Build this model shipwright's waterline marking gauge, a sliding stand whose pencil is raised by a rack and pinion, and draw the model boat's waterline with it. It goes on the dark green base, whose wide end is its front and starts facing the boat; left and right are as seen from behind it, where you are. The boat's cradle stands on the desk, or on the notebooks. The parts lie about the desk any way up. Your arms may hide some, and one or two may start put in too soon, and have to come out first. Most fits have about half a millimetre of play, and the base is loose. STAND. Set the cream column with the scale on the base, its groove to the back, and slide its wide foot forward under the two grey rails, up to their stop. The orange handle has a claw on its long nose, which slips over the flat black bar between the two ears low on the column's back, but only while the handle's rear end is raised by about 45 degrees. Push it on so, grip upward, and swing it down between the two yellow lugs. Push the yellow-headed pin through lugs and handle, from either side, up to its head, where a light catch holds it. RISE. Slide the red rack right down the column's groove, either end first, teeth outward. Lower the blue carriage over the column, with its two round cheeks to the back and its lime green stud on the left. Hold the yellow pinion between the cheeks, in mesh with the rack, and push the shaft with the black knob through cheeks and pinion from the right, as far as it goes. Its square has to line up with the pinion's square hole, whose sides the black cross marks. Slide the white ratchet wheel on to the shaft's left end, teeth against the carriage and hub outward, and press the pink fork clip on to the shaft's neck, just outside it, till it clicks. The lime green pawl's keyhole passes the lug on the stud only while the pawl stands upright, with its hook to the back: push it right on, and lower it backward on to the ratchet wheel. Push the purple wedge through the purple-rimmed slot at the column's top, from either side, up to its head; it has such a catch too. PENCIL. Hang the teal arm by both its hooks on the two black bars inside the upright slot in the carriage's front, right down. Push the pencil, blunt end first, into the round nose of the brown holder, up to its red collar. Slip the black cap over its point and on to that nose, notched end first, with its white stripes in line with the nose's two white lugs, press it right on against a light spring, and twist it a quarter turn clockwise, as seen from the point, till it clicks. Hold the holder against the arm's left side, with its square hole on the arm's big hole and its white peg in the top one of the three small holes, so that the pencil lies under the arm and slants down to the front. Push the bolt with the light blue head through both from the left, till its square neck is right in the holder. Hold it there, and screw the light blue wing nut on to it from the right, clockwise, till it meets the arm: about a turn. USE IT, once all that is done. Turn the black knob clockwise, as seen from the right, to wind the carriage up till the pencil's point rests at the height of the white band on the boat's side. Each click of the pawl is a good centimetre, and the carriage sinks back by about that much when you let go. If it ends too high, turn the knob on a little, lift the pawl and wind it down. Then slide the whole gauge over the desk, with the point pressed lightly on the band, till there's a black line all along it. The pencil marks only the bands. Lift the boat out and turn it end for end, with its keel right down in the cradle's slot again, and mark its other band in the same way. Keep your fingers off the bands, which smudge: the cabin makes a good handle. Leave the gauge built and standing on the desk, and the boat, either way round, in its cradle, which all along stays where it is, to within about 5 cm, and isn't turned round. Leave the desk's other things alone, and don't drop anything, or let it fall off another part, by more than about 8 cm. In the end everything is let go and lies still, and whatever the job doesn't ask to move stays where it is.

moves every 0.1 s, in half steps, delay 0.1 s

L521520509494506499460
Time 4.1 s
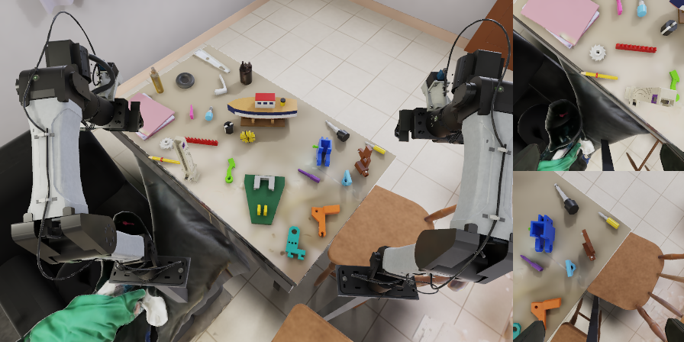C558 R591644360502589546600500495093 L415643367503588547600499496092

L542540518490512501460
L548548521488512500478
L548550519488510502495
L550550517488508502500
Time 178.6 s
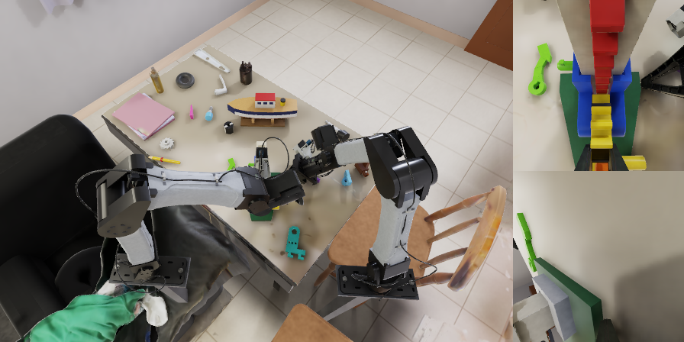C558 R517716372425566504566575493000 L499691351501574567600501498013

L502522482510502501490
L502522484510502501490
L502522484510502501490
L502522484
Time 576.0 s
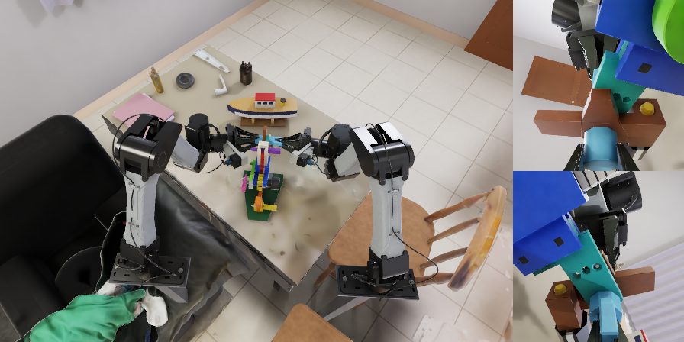C558 R512692391402498517510414549010 L498692393599507516498595469024

R498500500361496525491
R498498500345496527491
R500500500339496528491
R500500498334496530491
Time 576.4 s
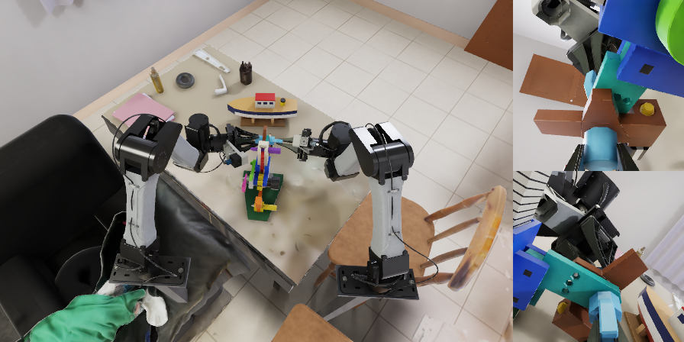C558 R512691391402498517517459590010 L498692393599507516498594467024

R498502498324496530491 L502498500506502499490
R498502498320494532491 L502498500506502499490
R500502498318496531491
R501504496310494532490 L500500502506500501490
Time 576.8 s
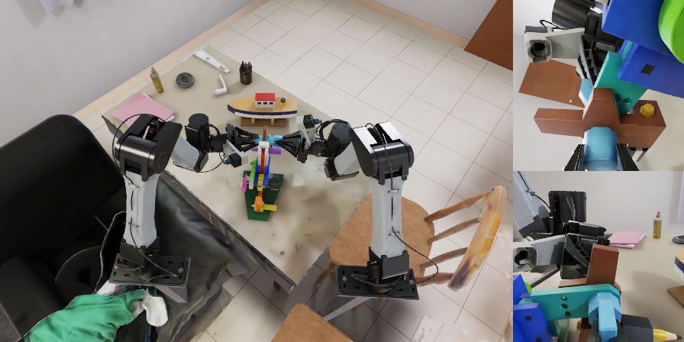C558 R512690392402497517515530594010 L498692393599507515498595468024

R501504496355496524490
R501506496395498518490
R501504496426498512490
R501504496444500508490 L501500504
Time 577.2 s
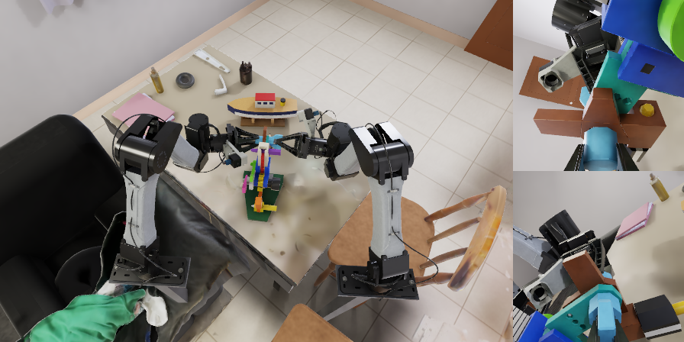C558 R512691392401497517510569572010 L498692392599507514498595468024

R499504496457500506490 L499500504
R501504496463500505490 L499500504
R501504496467500506490 L499500504
R501504496469500506490
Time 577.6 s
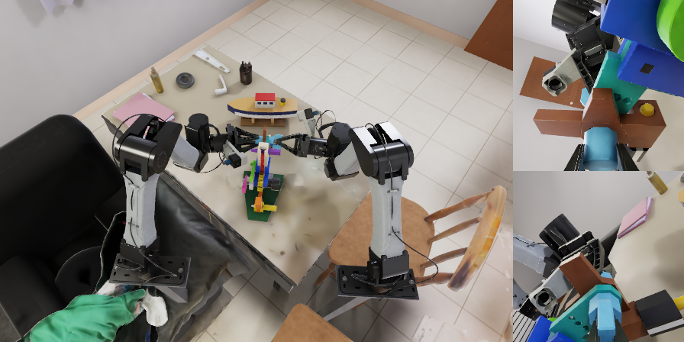C558 R512691392401497517509573568010 L498692392599507514498595468024

R501504496471500504490
R501504496475500505490
R500502498479500503490
R500502498482500501490
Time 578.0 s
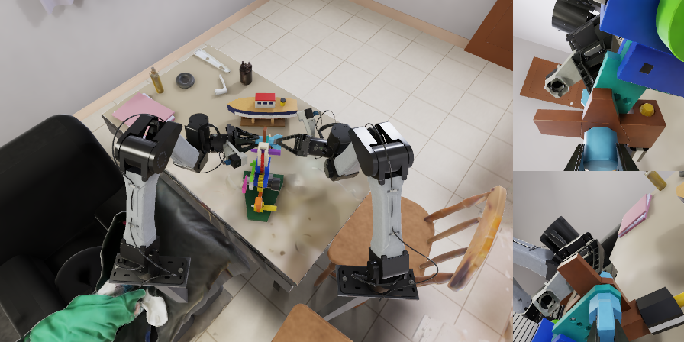C558 R512691391402497517509577563010 L498692392599507514498595468024

R500502498486500502490
R500502498488500502490
R500502498490500501490
R500502500492500501490
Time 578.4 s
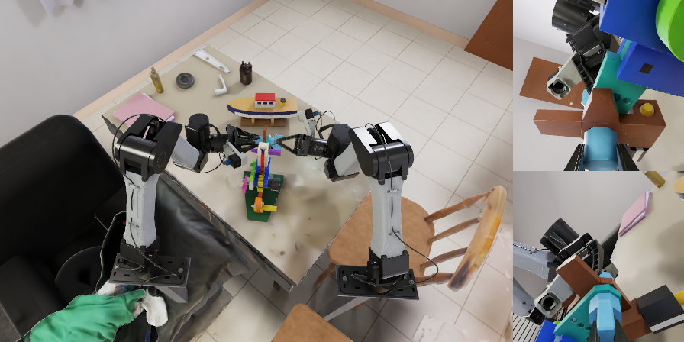C558 R512691391402497517508580560010 L498692392599507514498595468024

hold
hold
R500500500469498504490
R500500500444498510490
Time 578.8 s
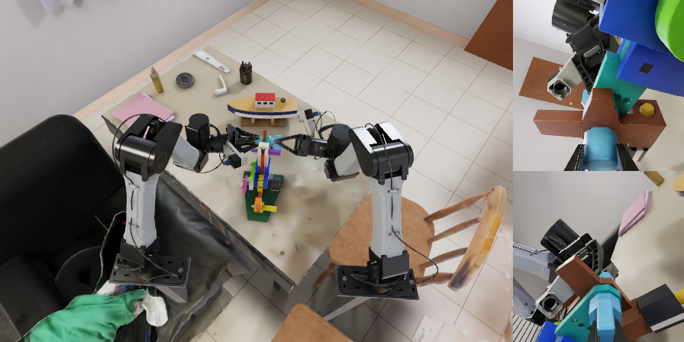C558 R512691391402497517508582557011 L498692392599507514498595468024

R500498500450498509490
R500500498463498507489
R500500498477498503488
R500500498481498503488
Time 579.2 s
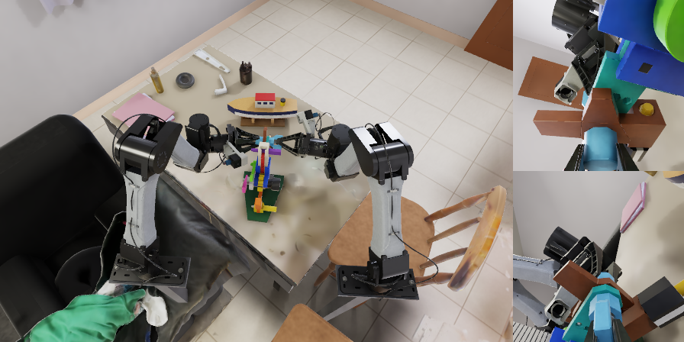C558 R512691392402497518505590544013 L498692392599507514498594467024

R500498498486498502487
R500498498486498502490
R498500500502500500490
R498500500519500497490
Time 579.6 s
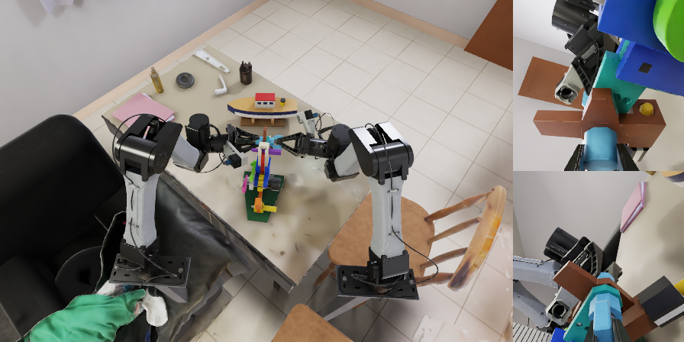C558 R512691392402497518505590544013 L498692392599507514498595467024

R498502502517502496514
R500500500517502496514
R500500500517502496510
R500498502531500494500 L500506502488498500490
R500500502537502493500 L500504502488498498490
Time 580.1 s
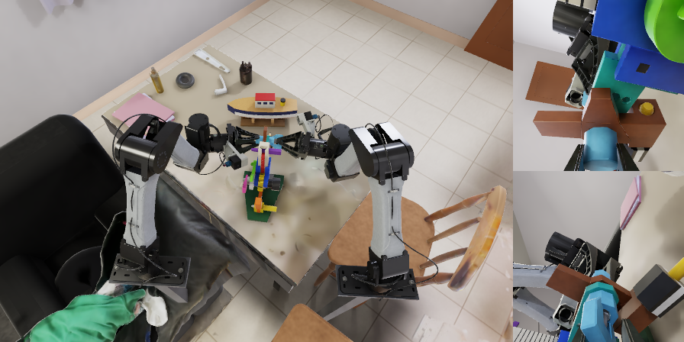C558 R512692391402498518504595532026 L498691392599506514498597474024

R500500502541502494500 L500504502488498498490
R500500502541502494500 L500506502488500500490
R500500502541502494500 L500504502488500500490
R516498500541502494500 L500504500490500499490
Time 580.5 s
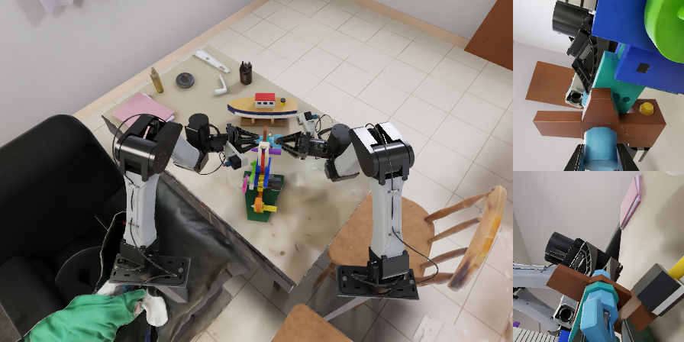C558 R512692391402498518504594534026 L498691392599506514498597474024

R528496500539502495500 L500504500490500499490
R531494498535500495500 L500504500492500499490
R526494502533500496500 L500504500492500499490
R523492497533498496500 L501504496494502499490
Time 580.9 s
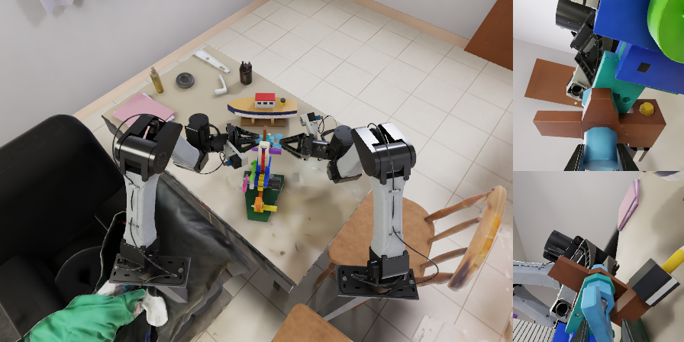C558 R515692391402498520506593536026 L498691393599506515498596472024

R519492495531498496500 L501502496494502499490
R523494495529498496500 L501504496
R523492495531498496500 L501502496
R523490497531498496500 L501502496
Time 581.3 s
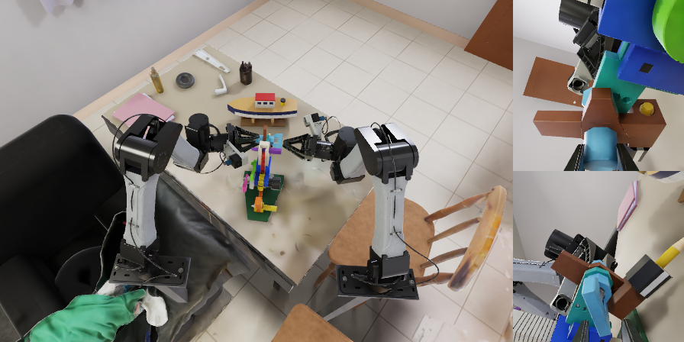C558 R518693391402498520506592538026 L498691393599506515498596471024

R521492495529498496500 L501502496
R515490496529498496500 L501502496
R510488497529498496500 L501502496
R506486499531496496500 L501502496
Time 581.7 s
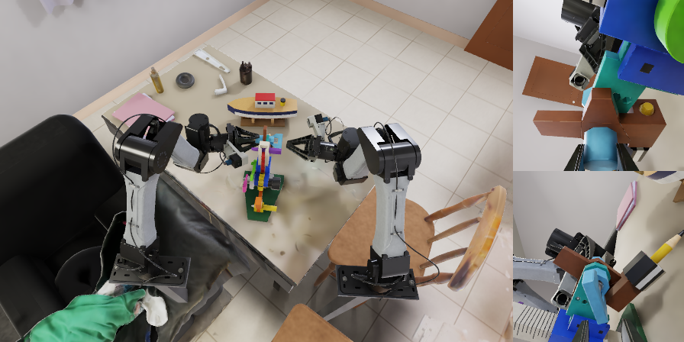C558 R520693390402498520506593537026 L498691393599506515498595470024

R506486501531498496500 L501502496
R506486501531498496500 L501502496
R506486503531498496500 L501502496
R506486503529498496500 L501502496
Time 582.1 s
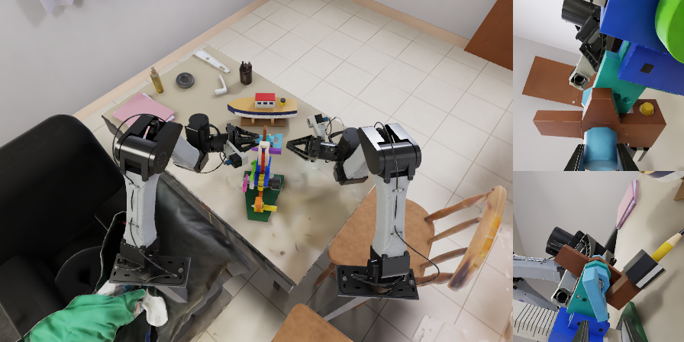C558 R520693390402498519506592539026 L498691393599506515498595470024

R502488502527500498500
R499486504523500497500
R499490504516500498500
R499492504510500499500
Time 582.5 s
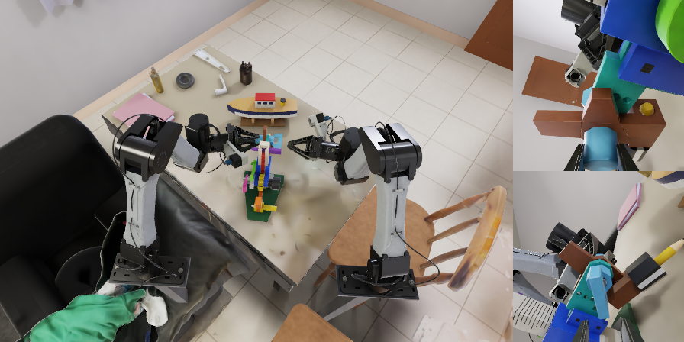C558 R521693389402498518507588546026 L498691393599506515498595470024

R499490504508500501500
R499492504
R500496502
hold
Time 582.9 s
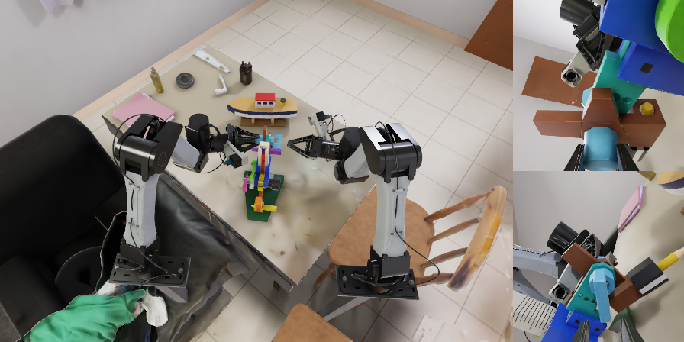C558 R521692390402497518506586550026 L498691393599506515498595470024

hold
R497494492513502494529 L500500500502500500514
R495488481528504490529 L500500500502500500514
R496480469544504486514 L500500500500500500512
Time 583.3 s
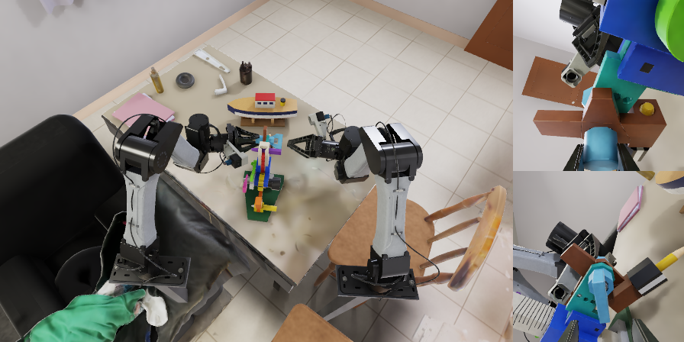C558 R521691389402499518508585552054 L498691393599506515499595470036

R495480463551502483500
R497490461551504481500 L478500499
R498492459555504479500 L456500496500498500500
R498496455555502479500 L439494492
